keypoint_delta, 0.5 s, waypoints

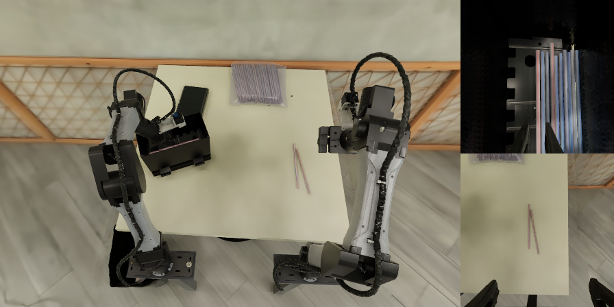R 278 634 403, 1 87 49, 100 1 -3, 93. L -221 840 548, 49 85 19, 32 2 -95, 18. Camera 952, -1 86 50, 100 1 0

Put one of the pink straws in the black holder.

R500500500 L501508496507496493508499493
